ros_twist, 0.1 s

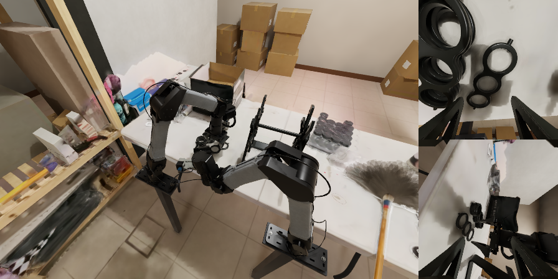R 154 155 125, 74 62 -28, 20 19 96, 78. L 299 145 50, -2 0 -100, -16 -99 1, 79. Camera -276 -107 706, 63 32 -71, 45 -89 0

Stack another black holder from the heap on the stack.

right_twist: {linear: {x: 0.000, y: 0.000, z: 0.000}, angular: {x: 0.00, y: 0.00, z: 0.00}}
right_gripper: {position: 0.078}
left_twist: {linear: {x: -0.005, y: -0.007, z: 0.004}, angular: {x: -0.04, y: 0.01, z: -0.02}}
left_gripper: {position: 0.080}
